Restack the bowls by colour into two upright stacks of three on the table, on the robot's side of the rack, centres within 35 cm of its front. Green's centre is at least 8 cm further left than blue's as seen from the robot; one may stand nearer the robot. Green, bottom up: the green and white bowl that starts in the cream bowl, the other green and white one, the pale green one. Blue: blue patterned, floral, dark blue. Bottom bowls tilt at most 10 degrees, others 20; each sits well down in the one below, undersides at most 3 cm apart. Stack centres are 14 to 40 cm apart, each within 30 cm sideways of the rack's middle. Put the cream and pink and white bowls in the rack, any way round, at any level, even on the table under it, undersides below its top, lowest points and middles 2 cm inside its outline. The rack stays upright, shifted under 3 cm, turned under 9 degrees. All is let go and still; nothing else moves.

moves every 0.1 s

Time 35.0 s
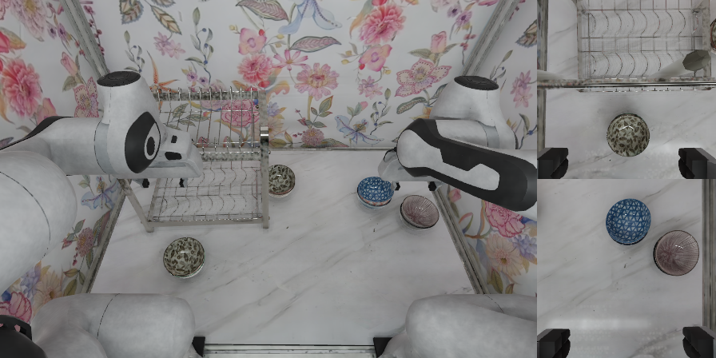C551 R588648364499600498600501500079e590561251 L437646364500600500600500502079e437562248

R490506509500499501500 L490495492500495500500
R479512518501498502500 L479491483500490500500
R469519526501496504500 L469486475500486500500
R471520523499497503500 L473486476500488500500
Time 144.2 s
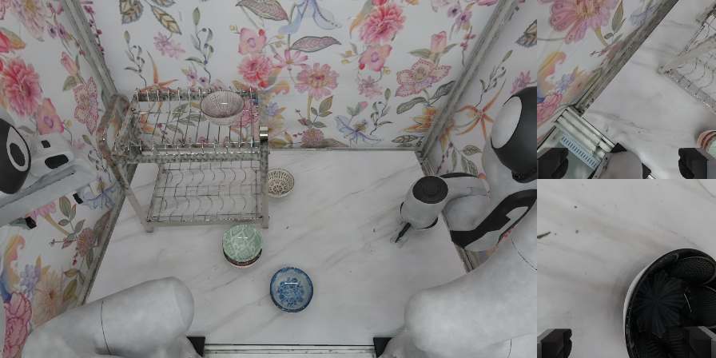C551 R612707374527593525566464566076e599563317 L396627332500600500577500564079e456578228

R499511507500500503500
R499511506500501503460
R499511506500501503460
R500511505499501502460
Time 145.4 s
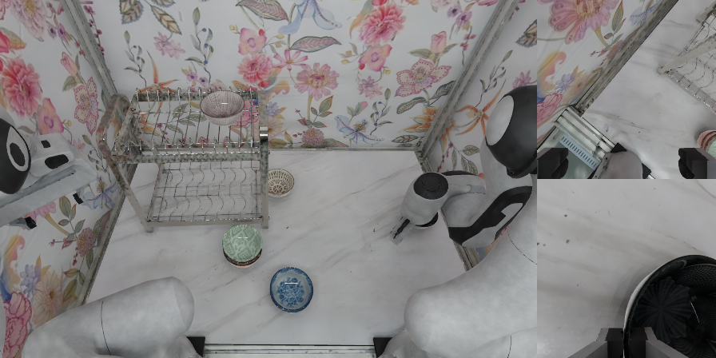C551 R612708378523594523568467565005e600564319 L396627332500600500577500564079e456578228

R470443491500497499496
R455443485502496498496
R448450479502495497496
R447460475502496497496
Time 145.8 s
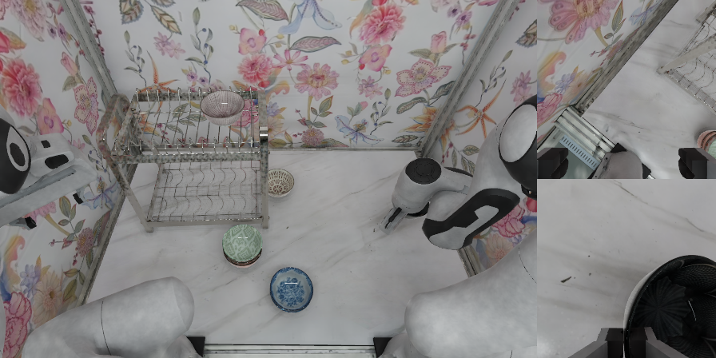C551 R600697379521595525567467567005e595559308 L396627332500600500577500564079e456578228

R463472477500497497496
R467478479500497497496
R467481481500497497496
R461481481500497497496
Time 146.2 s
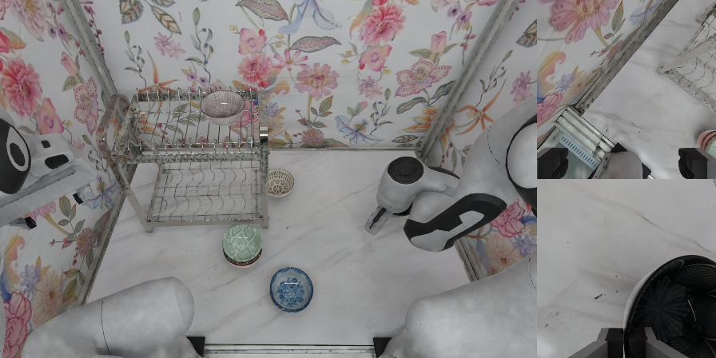C551 R588693377521594526565467568005e591557301 L396627332500600500577500564079e456578228

R469483483499497497496
R468482482500497497496
R467481481500497497496
R462480480500497498496
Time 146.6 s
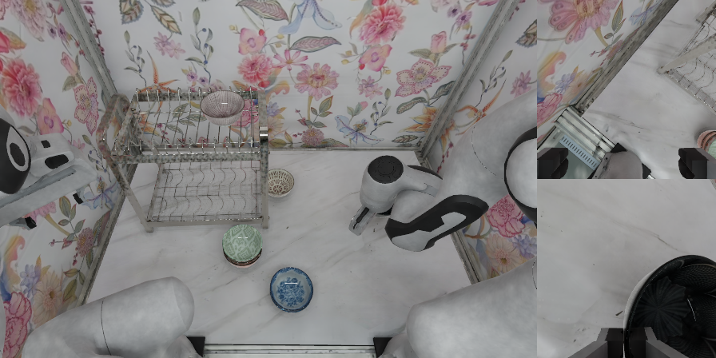C551 R576691376521594526564467569005e588556298 L396627332500600500577500564079e456578228

R472481481500497497496
R471481479500496497496
R471480478500497497496
R466480476500497497496
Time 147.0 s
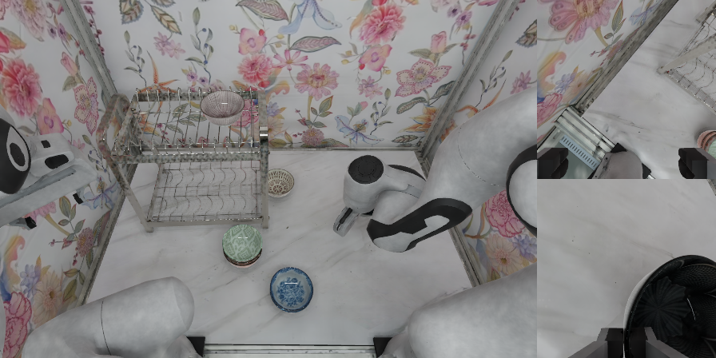C551 R564689374520594526562467571005e586556295 L396627332500600500577500564079e456578228

R475482478500497497496
R475481476500497497496
R475480475500497498496
R470479472500497498496
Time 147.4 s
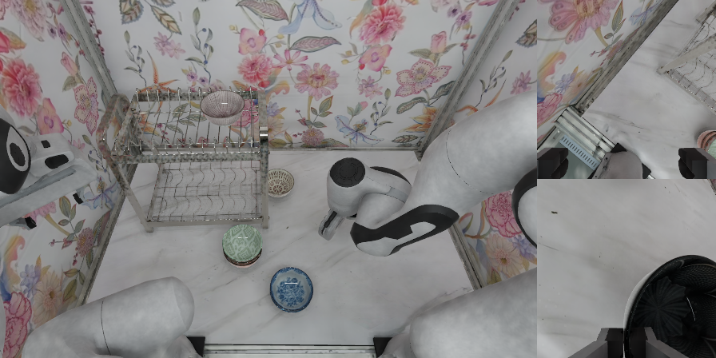C551 R553687371519594527560467573005e584555292 L396627332500600500577500564079e456578228

R479481475500497497496
R480481471500497497496
R480481468500498497496
R476480464500498497496
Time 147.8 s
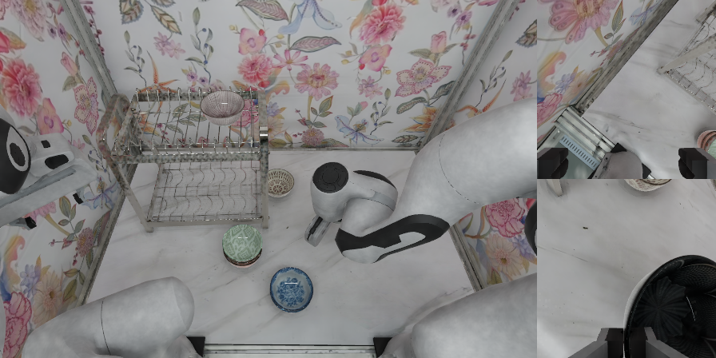C551 R543685365519594527558467575005e583555288 L396627332500600500577500564079e456578228

R484482469501498497496
R485483466501498498496
R486485463
R483487457501499498496
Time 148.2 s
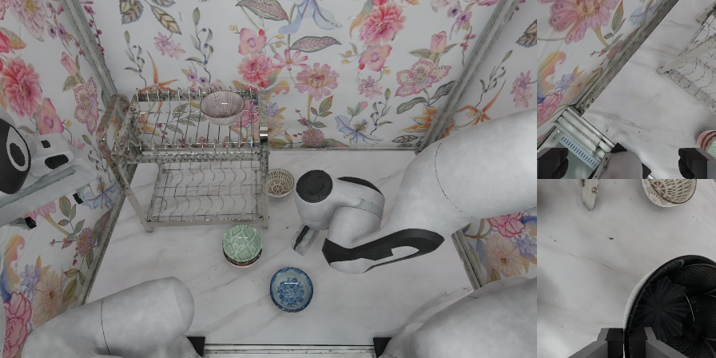C551 R533683358518594527555467576005e583555284 L396627332500600500577500564079e456578228

R491489463
R492490460e517500472
R493492458501500498496e518500473
R491494453500499498496
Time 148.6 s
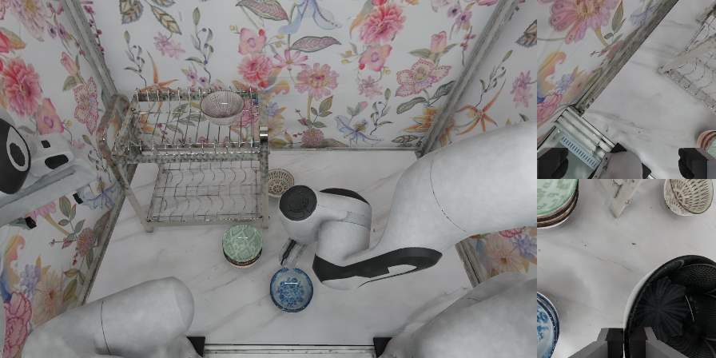C551 R525683349518594528553466578005e582555282 L396627332500600500577500564079e456578228

R497493462
R498495461
R498496459501500499496
R495498454501499499496
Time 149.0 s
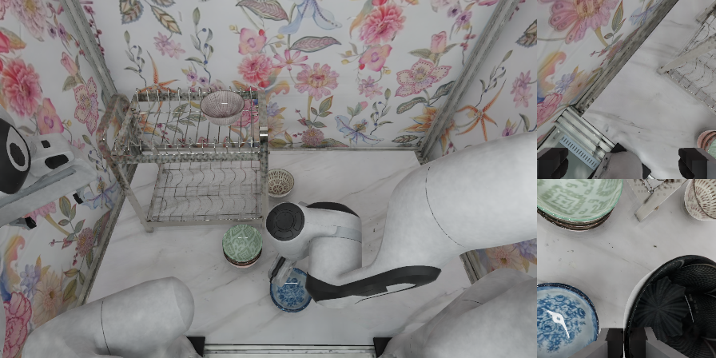C551 R518684339517594528552467579005e582555280 L396627332500600500577500564079e456578228

R500497462
R500498461
R499499461500500497496
R497501459
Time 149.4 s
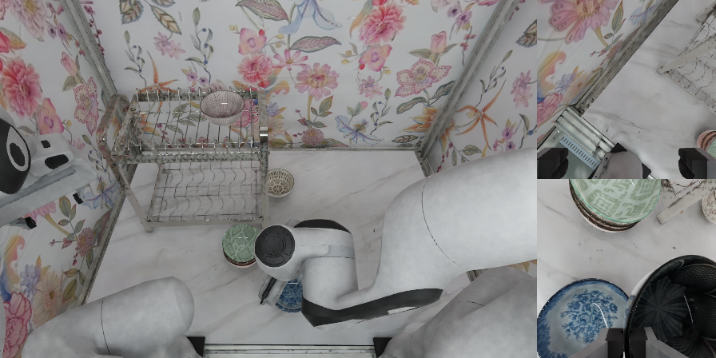C551 R513685328516594529550467580005e581555279 L396627332500600500577500564079e456578228

R500500465500500497496
R500501469
R501501474500500497496
R501502477500500497496
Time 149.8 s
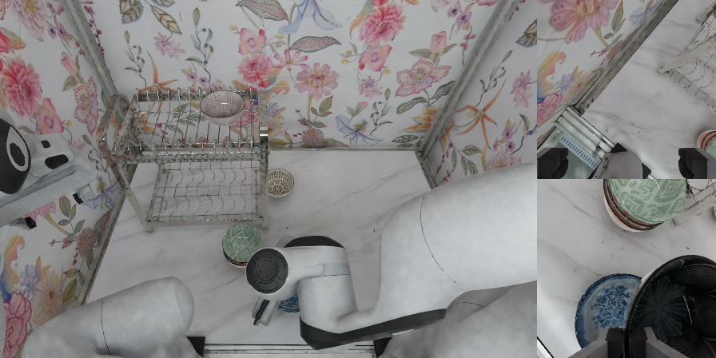C551 R509685320514594530549466581005e581555277 L396627332500600500577500564079e456578228

R501502480499501497496
R502501483499501497496
R503501486499501496496
R504500487499501496496
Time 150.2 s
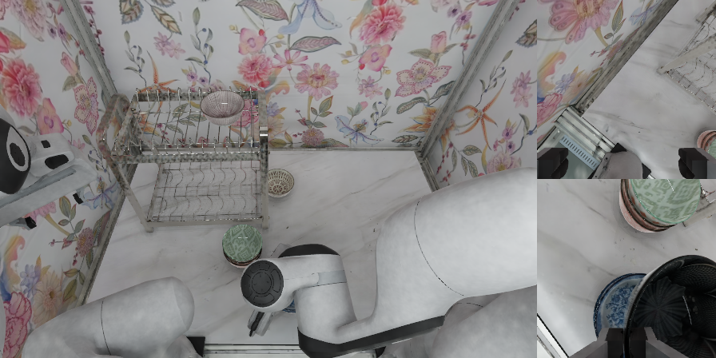C551 R507686315514594530548467581005e579555278 L396627332500600500577500564079e456578228

R505500488500502496496
R505500488500502496496
R505499488500502496496
R507499491500501496496
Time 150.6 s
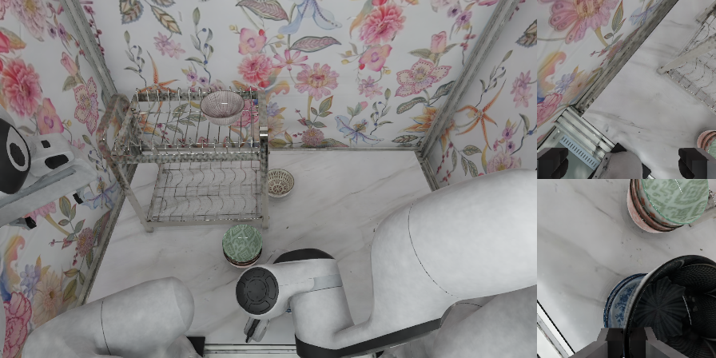C551 R505687313514594530547467582005e578555278 L396627332500600500577500564079e456578228

R508498493500501496496
R510498496500502497496
R511498497500502497496
R511498497500502497496
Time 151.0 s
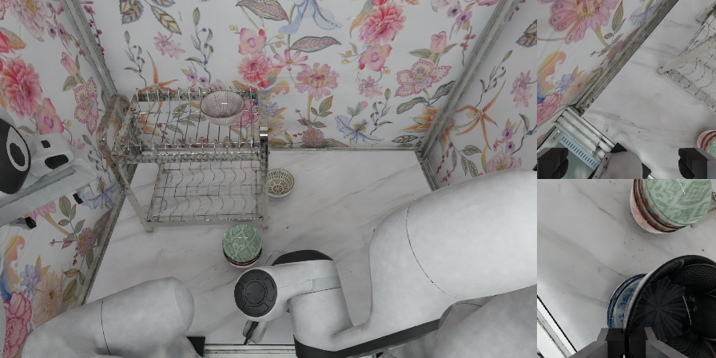C551 R505687312514594530547467582005e578555278 L396627332500600500577500564079e456578228

R511498497500502496496
R510497497500501497496
R507497499
R505496501
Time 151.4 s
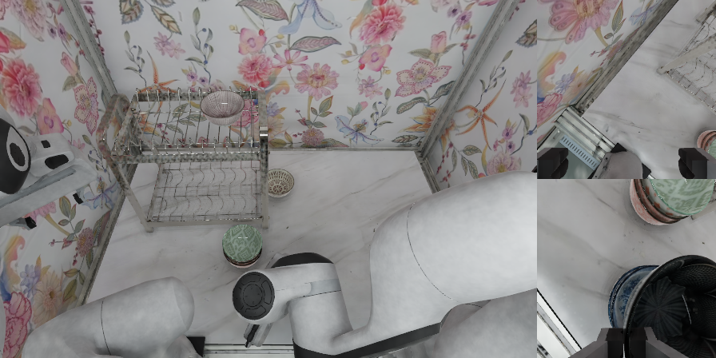C551 R507688311517594529548466581005e578555278 L396627332500600500577500564079e456578228

R504496503
R504496503
R503496502
R503497501
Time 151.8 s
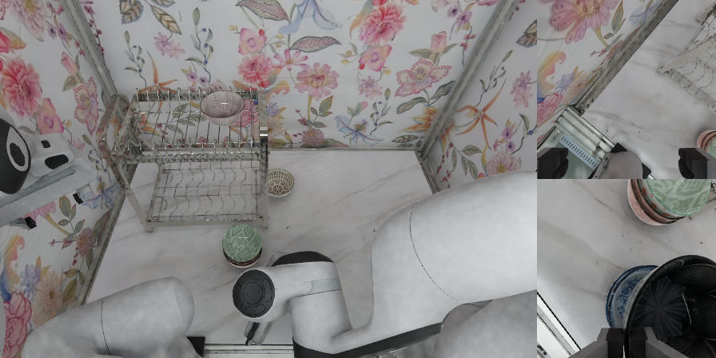C551 R507687311517594529548466581005e579555278 L396627332500600500577500564079e456578228

R503498500
R503500500
R502500500
hold
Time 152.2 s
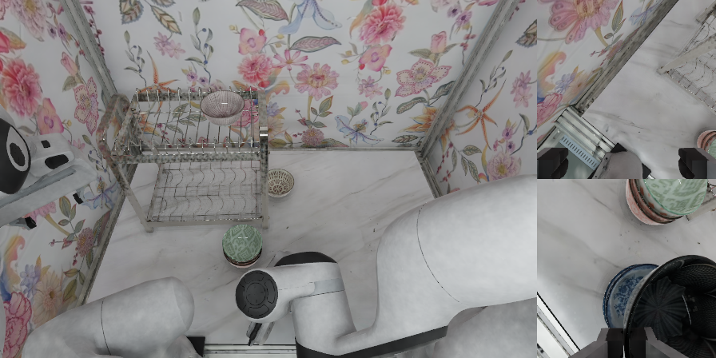C551 R508686311517594530547465581005e580555277 L396627332500600500577500564079e456578228

hold
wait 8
R501512499501500501496
R504523499
R504534499502501501496
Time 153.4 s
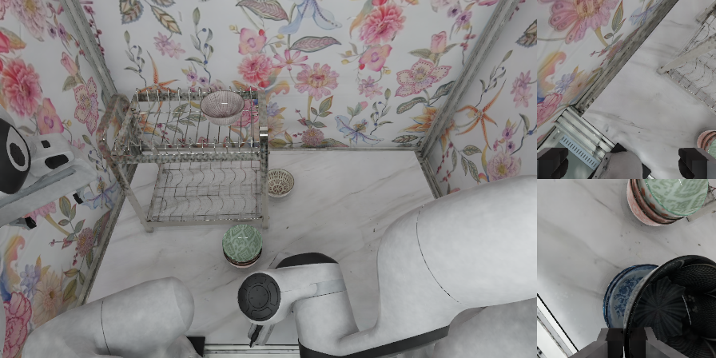C551 R508688311516593532546464581005e579555278 L396627332500600500577500564079e456578228

R504543499502502501496
R501542499
R498537498
R496528499498502500496
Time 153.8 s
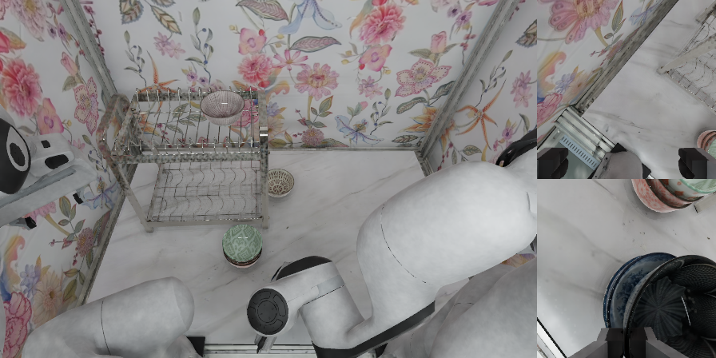C551 R511697311516593534546463580005e572556284 L396627332500600500577500564079e456578228

R492520500
R491513502
R493510502
R494509502
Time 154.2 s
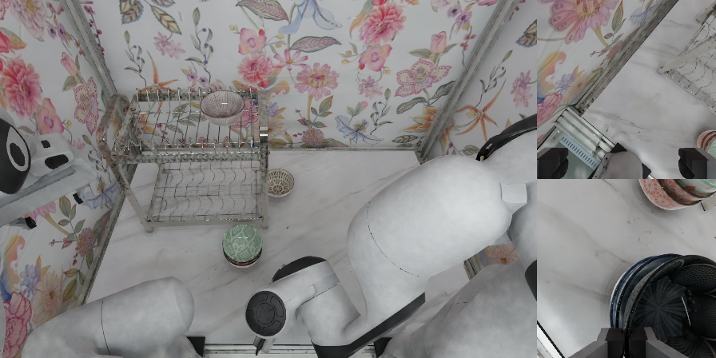C551 R510699311516593533546463581005e569557288 L396627332500600500577500564079e456578228

R495509502
R495509502
R495508502
R495508502499502500527
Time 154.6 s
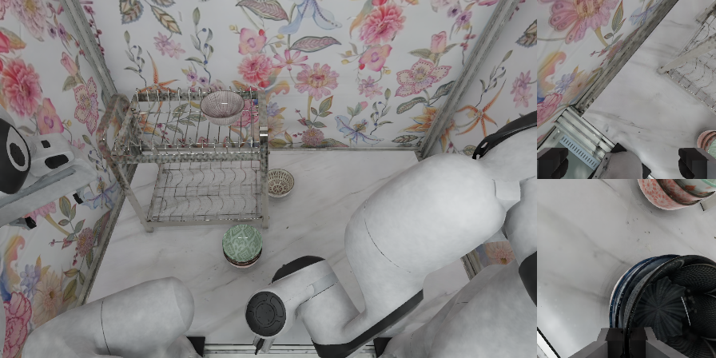C551 R510700311516593534547463580007e569557289 L396627332500600500577500564079e456578228

R496506501499502500527
R497504499499501500522
R499502498
R501500498
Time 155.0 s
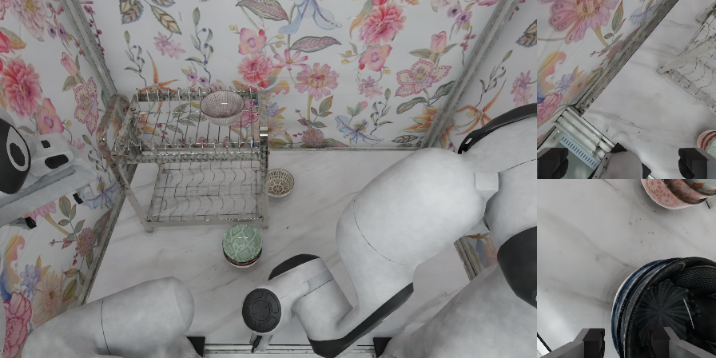C551 R509701311516593532548464580030e566558291 L396627332500600500577500564079e456578228

R502499499
R502498500
R502498501
R500483496
R497467491
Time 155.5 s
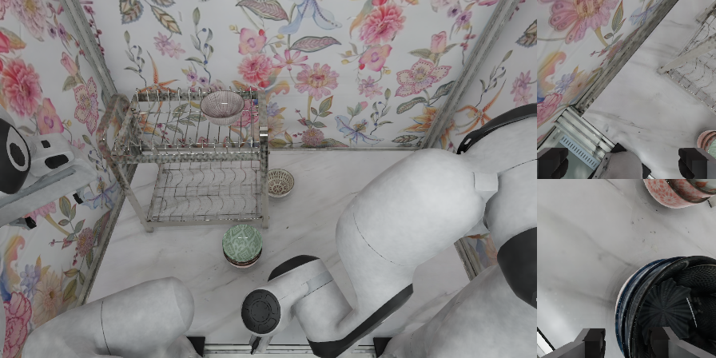C551 R508701310516594531549465580029e567558290 L396627332500600500577500564079e456578228

R500452502501492499540
R505440517503485500540
R514448533504483500534
R522462541504484501512
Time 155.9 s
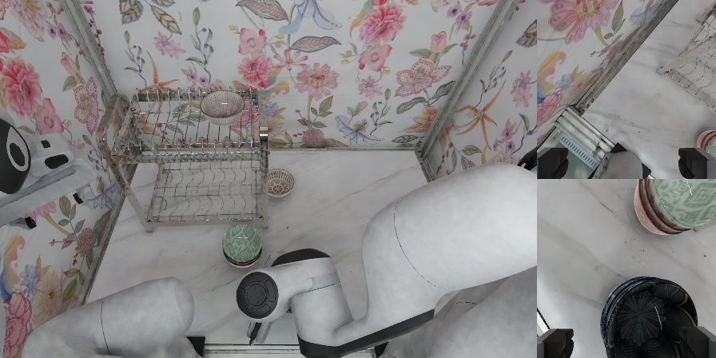C551 R506688315514593533539464585075e576556280 L396627332500600500577500564079e456578228

R527476543502485500500
R522488528500489500500
R520493530499489501500
R519494533499487501500
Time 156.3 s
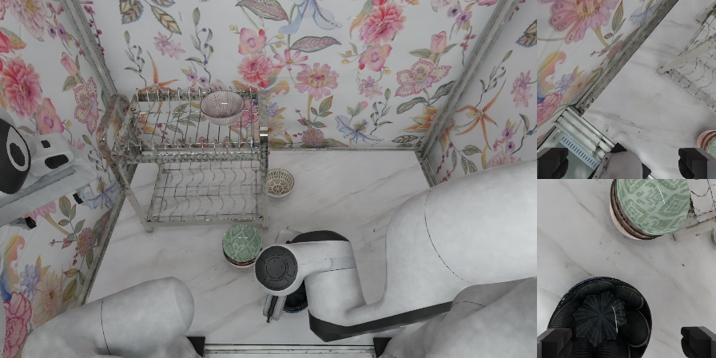C551 R511685326511593535530463588076e582555277 L396627332500600500577500564079e456578228

R520493541499485501500
R517493532500489501500
R518493532500489501500
R517494532500487501500
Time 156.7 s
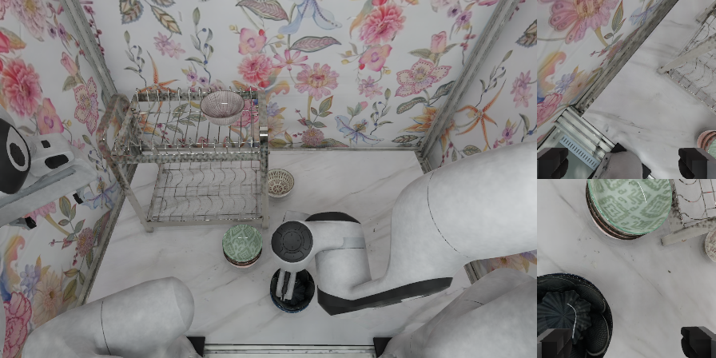C551 R516684337507593535521464591076e582555279 L396627332500600500577500564079e456578228

R519494537500485501500
R516495528500488501500
R517497530499488500500
R516498531499487500500
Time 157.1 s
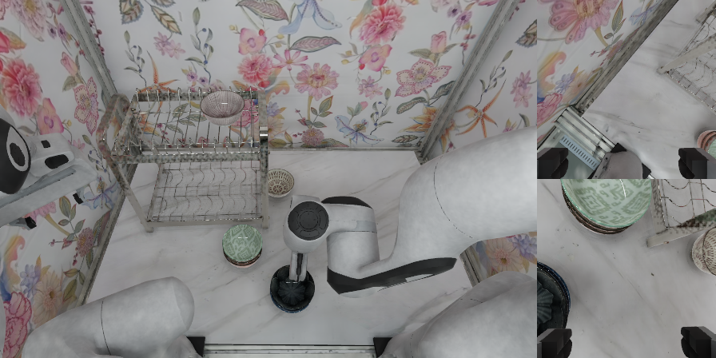C551 R520682348504593537511463592076e583555281 L396627332500600500577500564079e456578228

R518499537498486500500
R513500529498489501500
R512501532498488501500
R510501536499487500500
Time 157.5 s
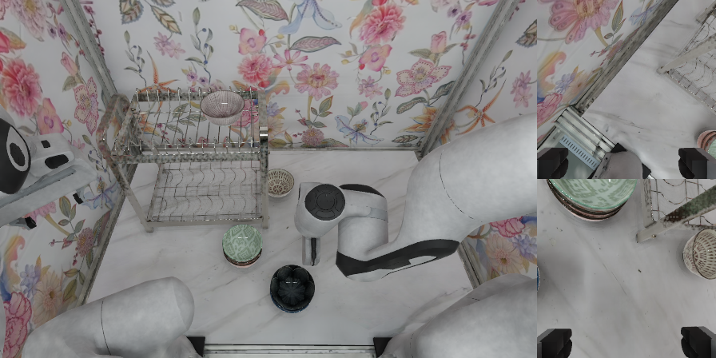C551 R526681357500593536502464593076e584555285 L396627332500600500577500564079e456578228

R512500543499485500500
R508500535499489500500
R507502537499488501500
R505503539499487501500
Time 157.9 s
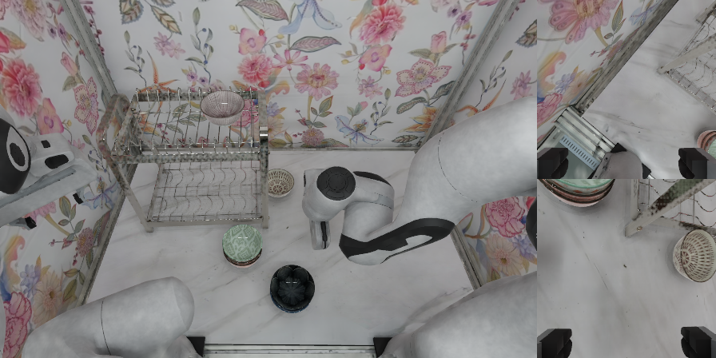C551 R530681367497593536491464593076e583555291 L396627332500600500577500564079e456578228

R506503545499485501500
R505503537499489501500
R499506539499489501500
R492508541499488501500
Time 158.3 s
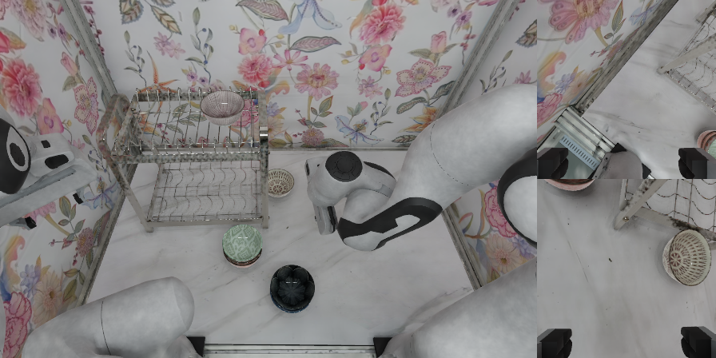C551 R532682378493594534481465592076e582557298 L396627332500600500577500564079e456578228

R488510546499486501500
R482514548500485501500
R476518548500485500500
R472520543500486501500
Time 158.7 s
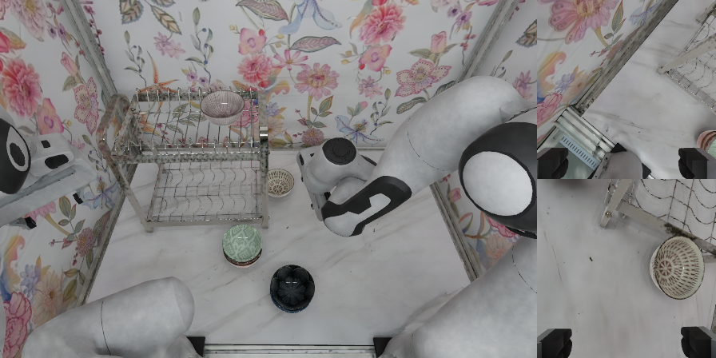C551 R529685390489594532469466589076e578560308 L396627332500600500577500564079e456578228

R475516533500489501500
R476514528500491501500
R478511523501492501500
R480508520501492501500
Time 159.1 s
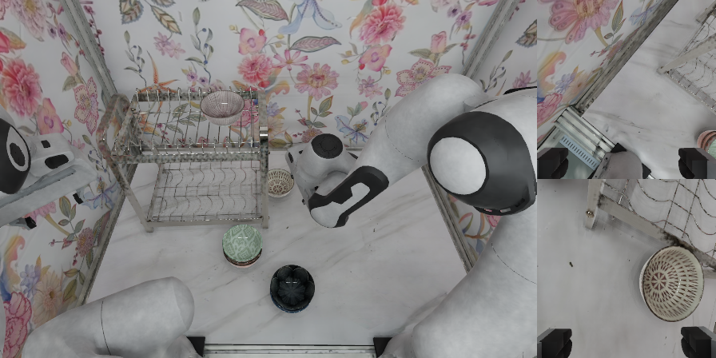C551 R523690397487594531462467586076e574564318 L396627332500600500577500564079e456578228

R482506518501493501500
R484504516501493501500
R487503515501494501500
R489503513501495501500
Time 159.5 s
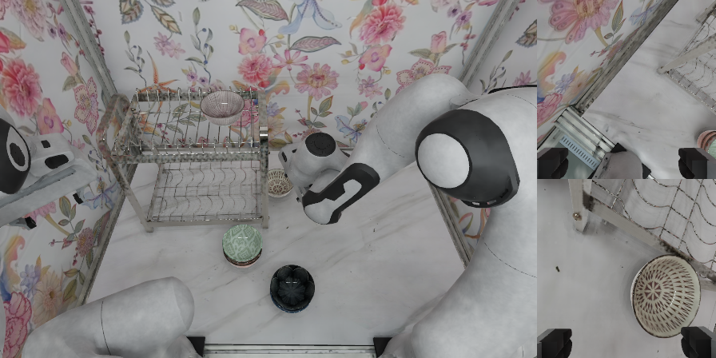C551 R519692400485594530457466584076e573567322 L396627332500600500577500564079e456578228

R490502512500496501500
R490502512500496501500
R490502512500495501500
R493501510501496501500
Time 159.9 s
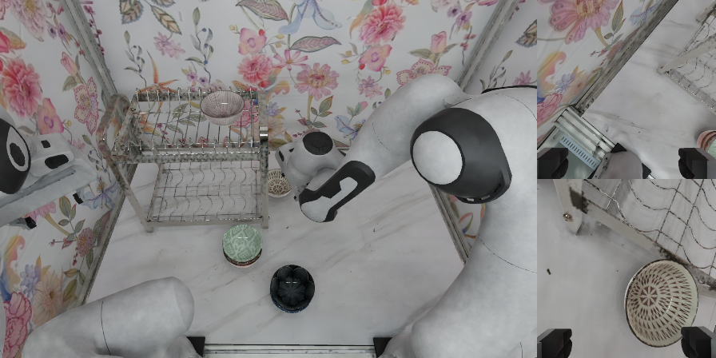C551 R517693402484594530455466583076e572568324 L396627332500600500577500564079e456578228

R495500508501497501500
R496499506
R497498506
R497497505
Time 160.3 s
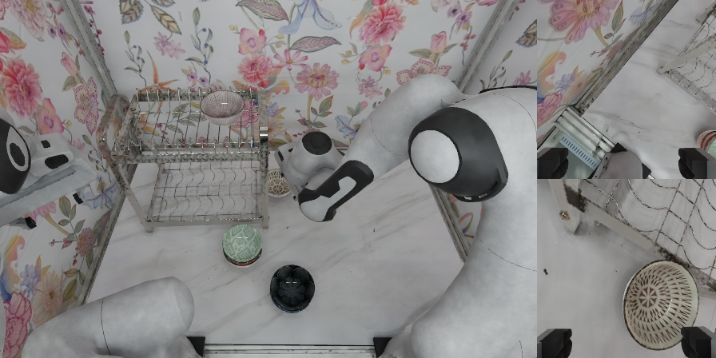C551 R516694402484594529455466583076e572569325 L396627332500600500577500564079e456578228

R497497505
R497498505
R497499503
R498500501
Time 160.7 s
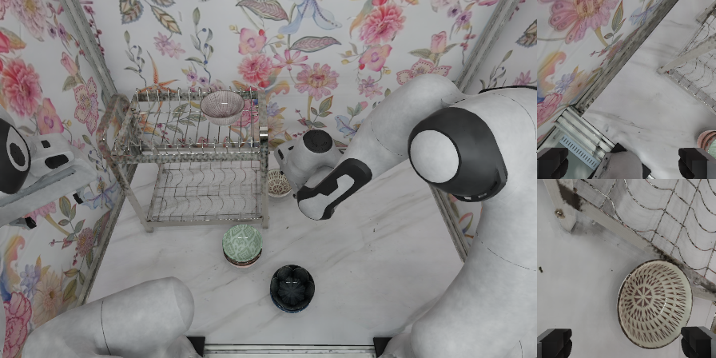C551 R516693404483594530454465582076e572569325 L396627332500600500577500564079e456578228

R498501500
hold
hold
hold
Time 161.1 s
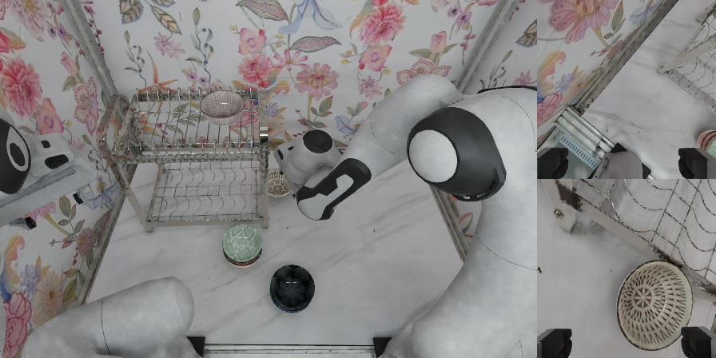C551 R516693404482594530454465582076e572569325 L396627332500600500577500564079e456578228

hold
hold
hold
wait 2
R500510502
